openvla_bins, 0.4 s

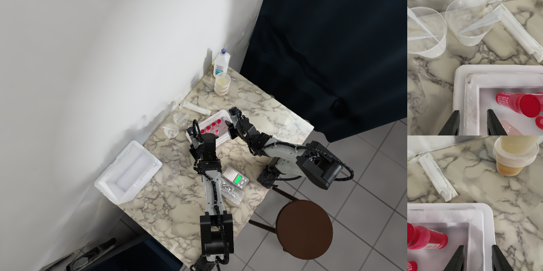R 122 -71 1083, -45 -49 74, 84 -52 17, 28. L -33 24 1044, -32 -40 86, 84 -55 6, 29. Camera 1088, 0 -21 -98

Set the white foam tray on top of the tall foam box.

128 130 133 128 129 128 77 128 129 134 127 129 129 76
